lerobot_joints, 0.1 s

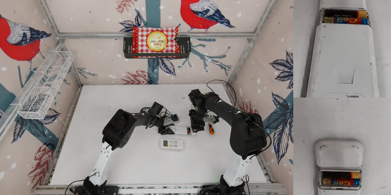R joints 16 108 82 -64 0 110, 336 -211 79, 0 1 -100, -100 7 0, 79. L joints -36 133 84 -6 44 43, 347 -96 14, -8 -80 -59, -100 8 2, 56. Camera -126 70 885, 64 -1 -77, -1 -100 0
{"right_j1.pos": 16.0, "right_j2.pos": 108.1, "right_j3.pos": 82.3, "right_j4.pos": -64.1, "right_j5.pos": -0.1, "right_j6.pos": 109.7, "right_grip.pos": 84, "left_j1.pos": -36.4, "left_j2.pos": 132.6, "left_j3.pos": 84.0, "left_j4.pos": -6.4, "left_j5.pos": 44.3, "left_j6.pos": 42.7, "left_grip.pos": 60}

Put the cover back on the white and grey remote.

{"right_j1.pos": 15.0, "right_j2.pos": 109.4, "right_j3.pos": 77.9, "right_j4.pos": -58.6, "right_j5.pos": -0.1, "right_j6.pos": 108.8, "right_grip.pos": 85, "left_j1.pos": -36.4, "left_j2.pos": 132.6, "left_j3.pos": 84.0, "left_j4.pos": -6.4, "left_j5.pos": 44.3, "left_j6.pos": 42.7, "left_grip.pos": 45}
